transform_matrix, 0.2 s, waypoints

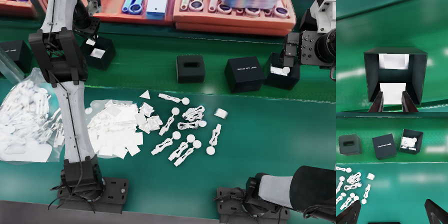R 275 -276 317, 47 0 -88, 0 -100 0, 95. L 522 344 101, 20 2 -98, -22 -97 -7, 27. Camera -104 2 717, 48 4 -88, 9 -100 0
right matrix: 0.882 -0.004 0.472 0.275 -0.005 -1.000 0.001 -0.276 0.472 -0.004 -0.882 0.317; gripper: 0.095
left matrix: 0.955 -0.218 0.202 0.522 -0.227 -0.974 0.022 0.344 0.191 -0.067 -0.979 0.101; gripper: 0.027

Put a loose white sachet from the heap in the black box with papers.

right matrix: 0.882 -0.004 0.472 0.275 -0.005 -1.000 0.002 -0.276 0.472 -0.004 -0.882 0.317
left matrix: 0.961 -0.230 0.152 0.520 -0.235 -0.972 0.017 0.344 0.144 -0.052 -0.988 0.072; gripper: 0.016
